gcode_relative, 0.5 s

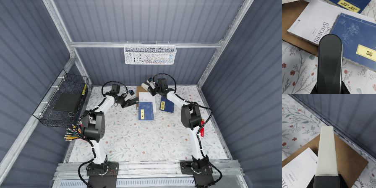R 588 -27 133, 60 57 -56, 70 -71 3, 24. L 448 138 129, 30 -63 -72, -91 -41 -2, 28. Camera -98 55 913, 63 -1 -78, -1 -100 0

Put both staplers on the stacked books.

T1 G91 G1 X1.8 Y2.4 Z-4.0 A0.2 B-0.1 C0.8 S19.1
T2 G91 G1 X-5.2 Y-23.6 Z4.9 A-0.1 B-0.2 C-6.2 S23.1
